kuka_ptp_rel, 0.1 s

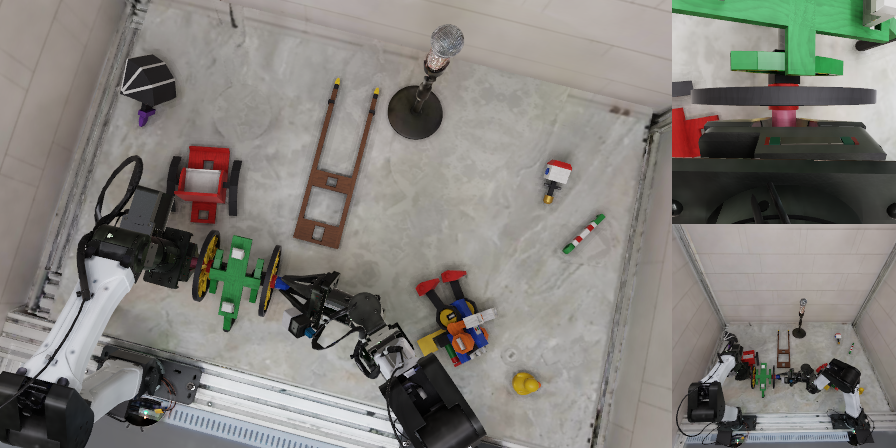R joints 46 118 36 68 -35 -42, 236 81 75, 14 97 -20, -83 0 -55, 21. L joints 1 82 53 -60 14 -91, 234 266 89, 2 -25 -97, -100 -1 -2, 20. Camera 236 -15 1139, 13 3 -99, 24 -97 0

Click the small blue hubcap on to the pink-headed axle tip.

R: PTP_REL {A1 0.10, A2 0.36, A3 0.00, A4 0.83, A5 -0.02, A6 0.19}
R: GRIP(9.7)
L: PTP_REL {A1 0.14, A2 0.21, A3 0.09, A4 -0.10, A5 0.35, A6 0.08}
L: GRIP(6.4)
